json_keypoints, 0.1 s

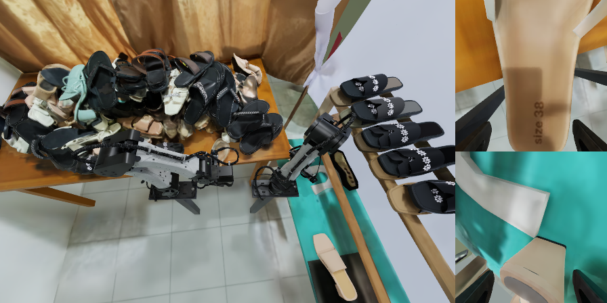R 152 -413 48, 26 -39 -88, -43 77 -47, 81. L 57 57 146, 30 -4 -95, -19 -98 -2, 83. Camera -198 -2 917, 45 -2 -89, -2 -100 1
{"right": {"points": [120.0, -365.6, 153.3, 173.3, -451.5, 71.4, 129.8, -374.3, 23.9]}, "left": {"points": [20.6, 62.3, 260.6, 47.2, 6.4, 145.5, 66.7, 107.8, 147.1]}}

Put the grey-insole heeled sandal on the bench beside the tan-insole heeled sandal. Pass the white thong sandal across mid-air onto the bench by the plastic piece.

{"right": {"points": [126.1, -368.6, 149.4, 179.6, -453.9, 67.4, 136.9, -377.2, 20.2]}, "left": {"points": [22.6, 59.5, 255.2, 49.2, 1.6, 141.2, 68.5, 102.8, 140.9]}}
